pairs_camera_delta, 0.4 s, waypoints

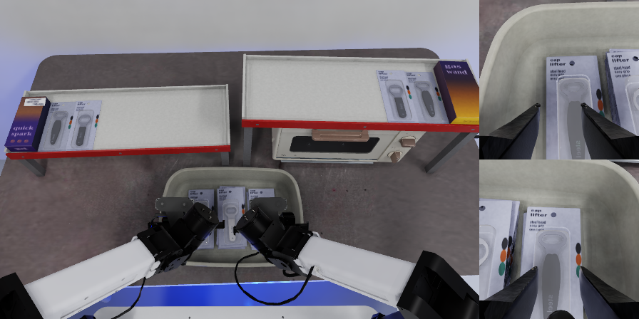R 70 144 849, -2 -20 98, 100 -3 2, 36. L -121 134 837, -1 -21 98, 100 0 1, 36. Camera 873, 0 -48 -88

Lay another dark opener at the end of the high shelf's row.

R: position x=-7 y=+5 z=+4 rotation rx=+1.2 ry=+0.5 rz=+0.4 grip=+1 | L: position x=+5 y=+8 z=+3 rotation rx=+0.2 ry=-0.5 rz=-0.9 grip=+1
